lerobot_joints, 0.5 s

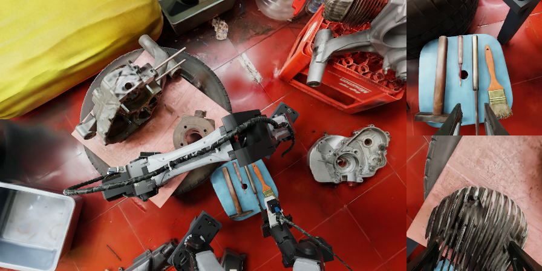R joints 57 126 105 -58 5 22, 269 137 289, 17 11 -98, 57 -82 0, 84. L joints -138 108 55 -49 -38 -108, -121 0 237, 53 -36 -77, -56 -83 -1, 28. Camera 150 0 971, 7 -10 -99, -80 -60 0
{"right_j1.pos": 56.6, "right_j2.pos": 126.1, "right_j3.pos": 105.2, "right_j4.pos": -58.3, "right_j5.pos": 4.5, "right_j6.pos": 21.8, "right_grip.pos": 90, "left_j1.pos": -138.0, "left_j2.pos": 107.7, "left_j3.pos": 55.3, "left_j4.pos": -48.9, "left_j5.pos": -38.3, "left_j6.pos": -107.6, "left_grip.pos": 30}

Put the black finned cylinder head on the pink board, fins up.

{"right_j1.pos": 57.1, "right_j2.pos": 123.3, "right_j3.pos": 111.5, "right_j4.pos": -68.2, "right_j5.pos": 4.3, "right_j6.pos": 22.4, "right_grip.pos": 89, "left_j1.pos": -138.0, "left_j2.pos": 107.7, "left_j3.pos": 55.3, "left_j4.pos": -48.9, "left_j5.pos": -38.3, "left_j6.pos": -107.6, "left_grip.pos": 30}
